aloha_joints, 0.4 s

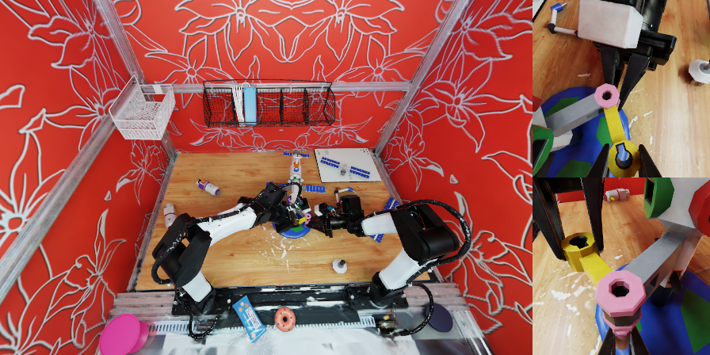R joints 13 96 28 20 -62 -41, 262 -95 70, 14 93 -34, 99 -16 -5, 13. L joints -43 92 58 -17 26 28, 241 -33 126, 11 -71 -69, -99 -15 0, 25. Camera -148 96 863, 64 -2 -77, -3 -100 1
[-0.757, 1.603, 1.013, -0.298, 0.449, 0.488, 0.26, 0.228, 1.670, 0.495, 0.358, -1.076, -0.709, 0.14]

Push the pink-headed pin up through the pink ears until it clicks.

[-0.757, 1.602, 1.013, -0.299, 0.448, 0.488, 0.00, 0.226, 1.670, 0.500, 0.370, -1.099, -0.713, 0.00]
